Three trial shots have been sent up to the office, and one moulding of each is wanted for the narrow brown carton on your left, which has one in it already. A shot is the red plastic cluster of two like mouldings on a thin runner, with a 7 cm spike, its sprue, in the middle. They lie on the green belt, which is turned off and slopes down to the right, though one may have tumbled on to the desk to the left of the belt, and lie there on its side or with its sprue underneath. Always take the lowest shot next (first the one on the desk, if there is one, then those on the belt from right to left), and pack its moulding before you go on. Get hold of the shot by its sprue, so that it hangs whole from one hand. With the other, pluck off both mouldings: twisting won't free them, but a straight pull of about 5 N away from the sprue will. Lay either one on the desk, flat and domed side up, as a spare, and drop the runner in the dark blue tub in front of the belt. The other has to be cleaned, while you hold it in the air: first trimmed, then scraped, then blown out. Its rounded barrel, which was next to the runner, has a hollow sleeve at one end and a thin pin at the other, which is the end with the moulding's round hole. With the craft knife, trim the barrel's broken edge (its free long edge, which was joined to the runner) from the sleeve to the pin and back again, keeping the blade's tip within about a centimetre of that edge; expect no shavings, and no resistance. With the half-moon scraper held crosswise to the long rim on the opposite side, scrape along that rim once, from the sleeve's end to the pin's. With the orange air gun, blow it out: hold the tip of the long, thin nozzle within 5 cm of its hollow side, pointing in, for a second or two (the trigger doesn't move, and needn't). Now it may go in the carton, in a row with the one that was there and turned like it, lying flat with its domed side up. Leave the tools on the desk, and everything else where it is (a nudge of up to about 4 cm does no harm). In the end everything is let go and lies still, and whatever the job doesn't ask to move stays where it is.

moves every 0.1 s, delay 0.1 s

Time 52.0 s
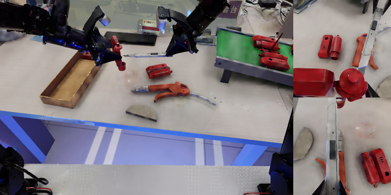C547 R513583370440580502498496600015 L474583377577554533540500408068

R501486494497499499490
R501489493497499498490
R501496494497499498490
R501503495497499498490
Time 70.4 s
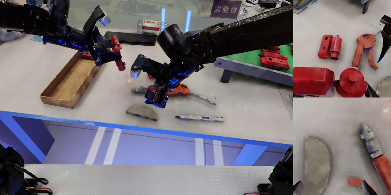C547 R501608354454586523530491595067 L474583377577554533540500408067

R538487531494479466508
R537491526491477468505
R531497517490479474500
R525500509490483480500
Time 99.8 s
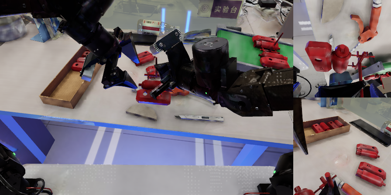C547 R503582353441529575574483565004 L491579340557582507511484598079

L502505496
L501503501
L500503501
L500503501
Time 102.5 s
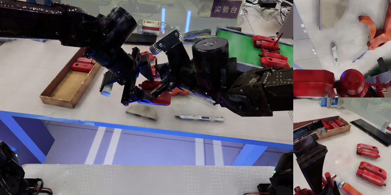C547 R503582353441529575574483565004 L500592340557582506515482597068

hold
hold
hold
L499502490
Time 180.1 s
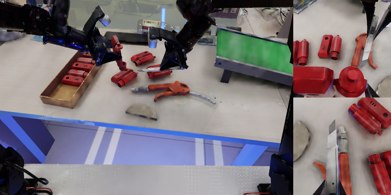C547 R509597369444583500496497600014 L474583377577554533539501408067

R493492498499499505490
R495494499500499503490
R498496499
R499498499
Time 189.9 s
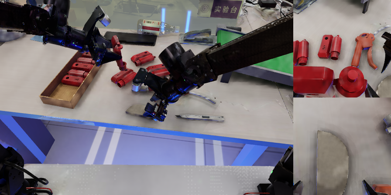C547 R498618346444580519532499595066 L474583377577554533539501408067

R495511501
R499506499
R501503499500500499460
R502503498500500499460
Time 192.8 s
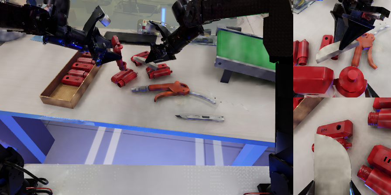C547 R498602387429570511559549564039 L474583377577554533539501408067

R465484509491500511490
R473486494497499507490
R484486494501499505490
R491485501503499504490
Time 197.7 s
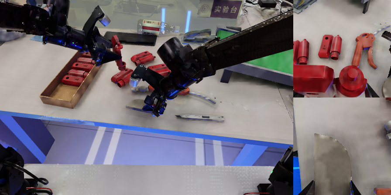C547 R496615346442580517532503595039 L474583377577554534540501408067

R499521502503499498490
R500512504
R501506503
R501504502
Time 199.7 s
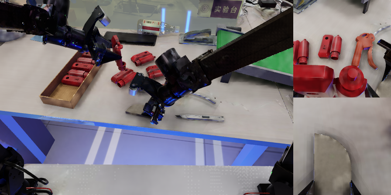C547 R496622347443580519530499595040 L474583377577554534540501408067

R501501499500500500524
R498499499499499501506
R498499498
R499499498
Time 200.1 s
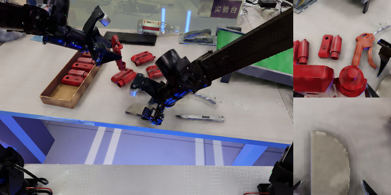C547 R496622347444581520531498595065 L474583377577554534540501408067

hold
R503486499
R508473499
R516463514503497492500
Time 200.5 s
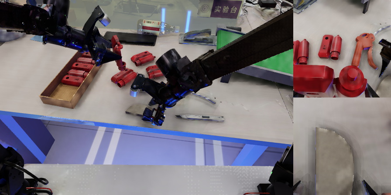C547 R498621345445581518531500595066 L474583377577554534540501408067

R522462528505494484500
R531469538504489475507
R538478539501485468507
R540485537497481467508
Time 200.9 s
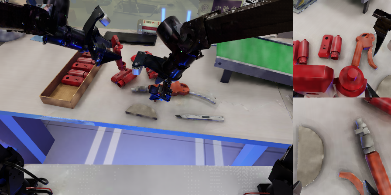C547 R505607357460590517521491597070 L474583377577554534540501408067

R539489532494479468505
R532495522493481475505
R526498514493485481500
R514498506496491490500
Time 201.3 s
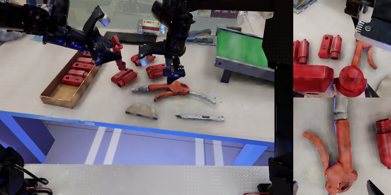C547 R517604369491600504496496600077 L474583377577554534540501408067

R507498502498496495500
R503497501
R502498502
R502498502
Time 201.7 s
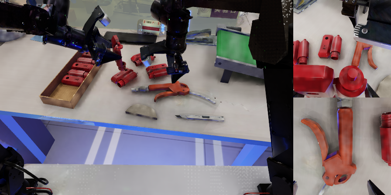C547 R519604369497600500491500600078 L474583377577554534540501408067

R502498502
R502498502
R501499501
hold
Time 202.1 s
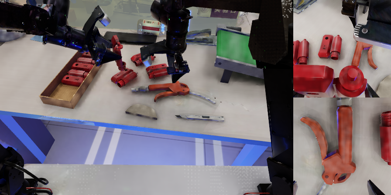C547 R519604369497600500490500600078 L474583377577554534540501408067

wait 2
R500514501
R500529502501499500500
R499539503
R498541505
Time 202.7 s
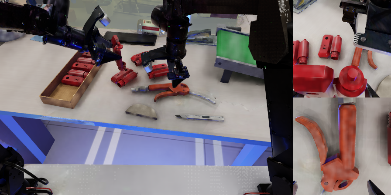C547 R520610369498600500490500599078 L474583377577554534540501408067

R497533505
R497525504
R498512503
R499506501
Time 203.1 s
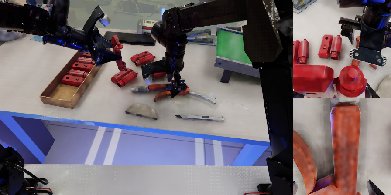C547 R520621370498600501489499599078 L474583377577554534540501408067

R500502501500500501460
R500502500500500501460
R499502500500500500460
R499501500500500500460
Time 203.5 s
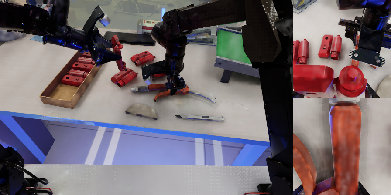C547 R520622370497600501489498599053 L474583377577554534540501408067

R499501500500500500460
R499501500500500500460
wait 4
R507488499
R515476497
R524459497500502501490
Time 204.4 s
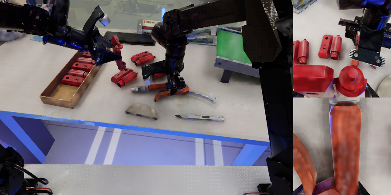C547 R520621370498600501489499599053 L474583377577554534540501408067

R528448497501505501490
R520457503503516502490
R511469508504526503490
R504481512505534505490
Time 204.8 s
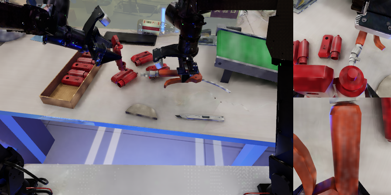C547 R528607371496600504502496600053 L474583377577554534540501408067

R502483515506537506490
R500483517507538507490
R499482519508538508490
R500481519508538509490
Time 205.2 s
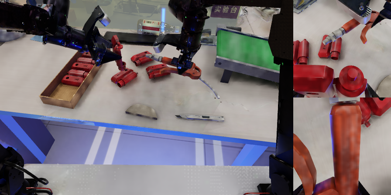C547 R528603376494599512544492589053 L474583377577554534540501408067

R500480519508539510490
R500479520508539511490
R500479520508538511490
R500479520507538512490
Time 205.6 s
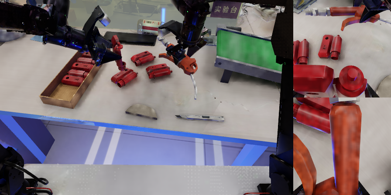C547 R527599383492597522580493560053 L474583377577554534540501408067

R501478520507538513490
R501477520507537514490
R502477520508537515490
R502475520508537515490
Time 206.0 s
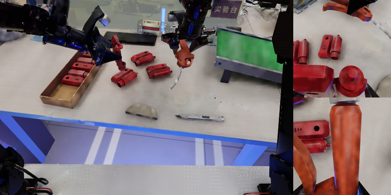C547 R527595389491595531598504519053 L474583377577554534540501408067

R503474521508537516490
R502475520507536517490
R501474519507536518490
R491475514506529515490
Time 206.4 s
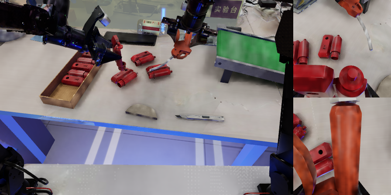C547 R528590395490591540595521476053 L474583377577554534540501408067

R482477508506522511490
R474484501505512507490
R474492498503506503490
R486493501503503501490
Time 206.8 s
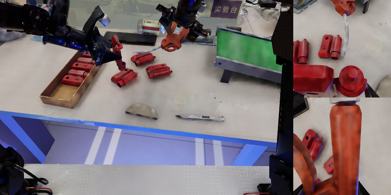C547 R520585396489588546584533457053 L474583377577554534540501408067

R498492503503503500490
R505491505503503499490
R505491505503502499490
R504492504503502500490
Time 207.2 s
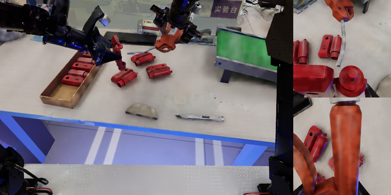C547 R517585396489588546583533456053 L474583377577554534540501408067

R504493504503502500490
R503493503
R502494503
R501495502
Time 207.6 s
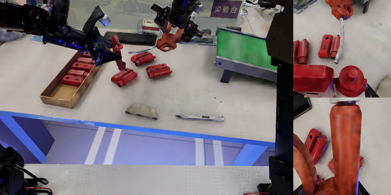C547 R518585397491587548583533455053 L474583377577554534540501408067

R500497501
R500498500
hold
hold
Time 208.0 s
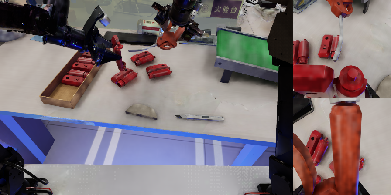C547 R518583397490587549583534455053 L474583377577554534540501408067

hold
hold
hold
hold
hold
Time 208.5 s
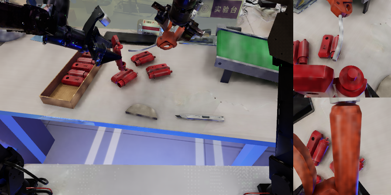C547 R518583397490587549583534455053 L474583377577554534540501408067

hold
hold
hold
hold
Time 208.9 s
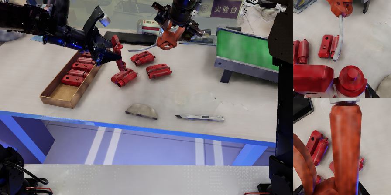C547 R518584397490587549583534455053 L474583377577554534540501408067

hold
hold
hold
hold
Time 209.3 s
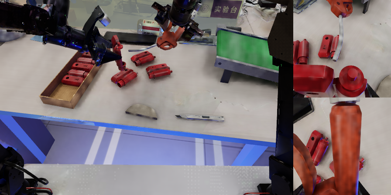C547 R518584397490587549583534455053 L474583377577554534540501408067

hold
hold
R512500505
R524500510
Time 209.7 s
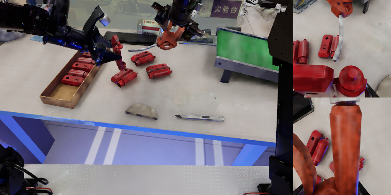C547 R519584397490587549583534455053 L474583377577554534540501408067

R527502509499492496490 L494500502494496499490
R521504504498484492490 L488500504488491499490
R504507493497474488490 L479501505479483498490
R494509487496469486490 L474503505473479497490
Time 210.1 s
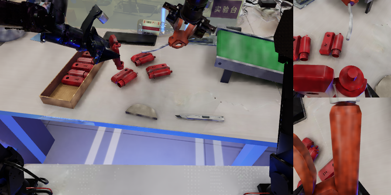C547 R528584400491588547589528464053 L472582378575557534546492411067

R489511483495465485490 L470506503470476496490
R489513482494464485490 L470508501470475496490
R491512482494464485490 L471509499470475496490
R492512483494464485490 L472509499470475496490
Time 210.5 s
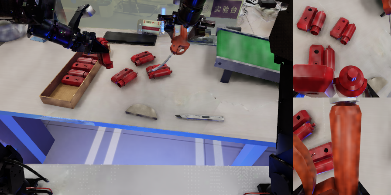C547 R524587394490591540599510502053 L461584379567566533568464436067

R492511482494463486490 L472511497471475495490
R492511481494463487490 L472512496471474495490
R492510481493463488490 L473512494471474496490
R492510481493463489490 L474513493471474496490
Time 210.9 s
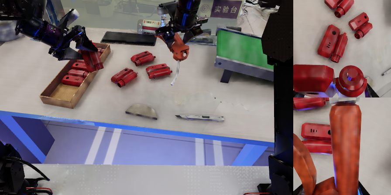C547 R521589388491595530590494544053 L450588379560575529580444477067

R494510480492463490490 L474514492471474496490
R494510479492463490490 L474515491471473496490
R494509479492462491490 L475515489472473497490
R494509479492462492490 L475516488472474497490
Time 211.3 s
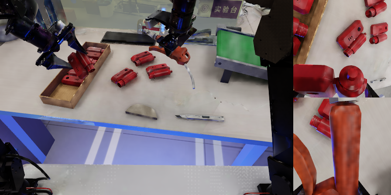C547 R519591382493598521561488579053 L441593377555581520578441524067

R495508479491462493490 L476516487471474497490
R495508478491463493490 L477517485471473497490
R496516478490464494490 L478517483471473497490
R497524478490465495490 L478517483471473497490
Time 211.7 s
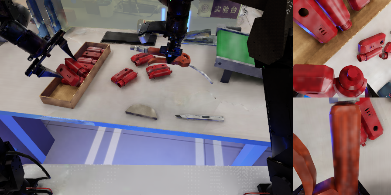C547 R518593376495599511519490598053 L432598373552585509562455565067

R502543484491475496490 L479517482471474498490
R504556489494484498490 L481517481470474498490
R503555495497493501490 L485514482475479499490
R502548499499497502490 L489511484479483499490
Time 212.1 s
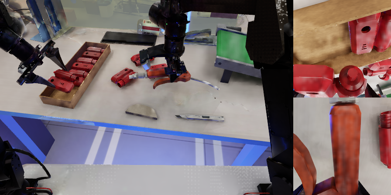C547 R519610370499600502490498600053 L424604368553585498536480591067

R499533500 L494506489488490499490
R498524498 L498502493493495500490
R499514496497500501490 L500500495496499500490
R500509494496500500490 L501500495
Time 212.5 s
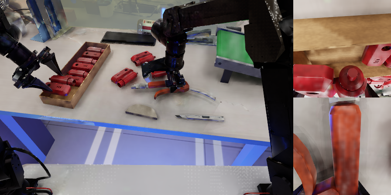C547 R519620372498600504489495599053 L422606366553584493525492596067

R500505494496500500490 L501500495
R500505494496500500490 L501500495
R500505494496499500490 L501500496
R500504494496499500490 L500500498
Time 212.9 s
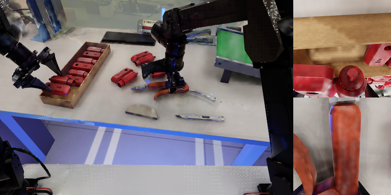C547 R519621372498600504489496599053 L422606365553584492525493597067

R500503495496500501490
R500501496
R500501498
hold
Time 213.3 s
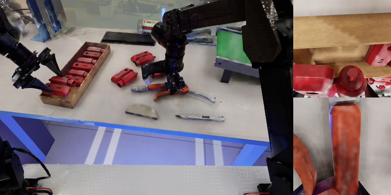C547 R519622371497600501489498599053 L422606365553584491525494597067

hold
hold
R501501499500500500526 L501505505495499501490
R500501499500500500526 L502509509489499503490
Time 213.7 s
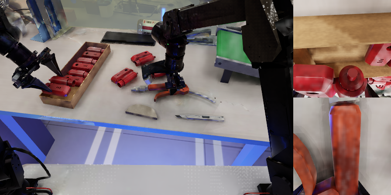C547 R519622370497600501489499599054 L422606365553584491525495597067

R501486499500500500522 L502517507490499503490
R501471500 L502521502493499502490
R506453493 L499520501497499501490
R512443485 L500517501
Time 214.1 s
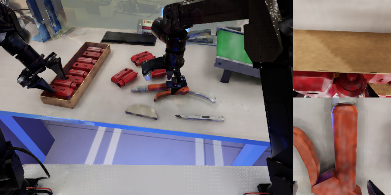C547 R519616370497600501489499599077 L423612367551584482524506597067

R514449482 L500509501
R513460483 L500504501
R508480489
R504491495
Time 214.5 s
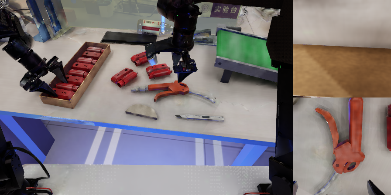C547 R523599365496600501489499599077 L423615368551584482524506597067

R501498499 L501501500500500500514
L501501500500500500511
L501500500500500500509
hold
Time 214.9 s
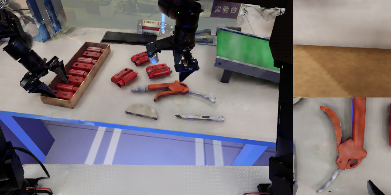C547 R524598364497600500489499599077 L423616368551584482524506597076

hold
hold
L500490500
L500480500
L499467495502500499500
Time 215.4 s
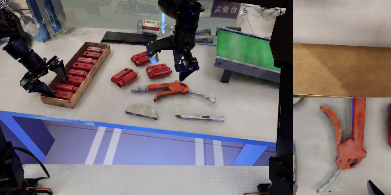C547 R524597364496600501489499599077 L423614368551584482524507597076

L498461490505500499500
L494459479511500497500
L492460470517501495500
L492468473516501496500
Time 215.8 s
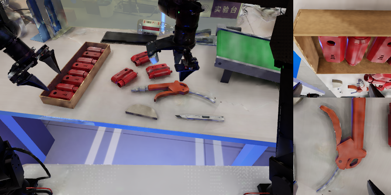C547 R524597364497600501489499599077 L421603364551585488523500597076

L495476482513502497500
L499488492507502497500
L500494497503501498500
L501498500
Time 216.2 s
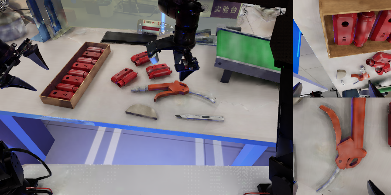C547 R524597364497600501489499599077 L418594356555584500523484596076

L501498500
L501498500
L501498500
hold
hold
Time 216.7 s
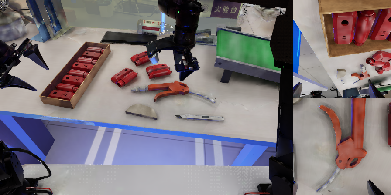C547 R524597364497600501489499599077 L418593356555583501523484596076

hold
hold
hold
hold
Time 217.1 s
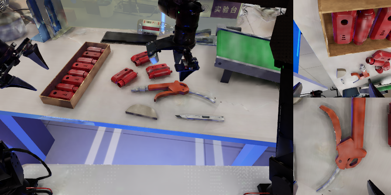C547 R524597364497600501489499599077 L419593356556583501523483596076

hold
hold
hold
hold
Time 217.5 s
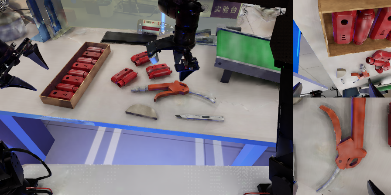C547 R524597364497600501489499599077 L419593356556583501523483596076

hold
hold
hold
hold
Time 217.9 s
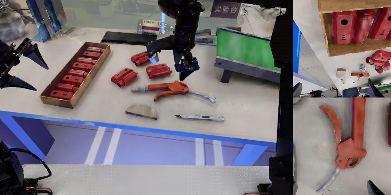C547 R524597364497600501489499599077 L419593356556583501523483596076

done
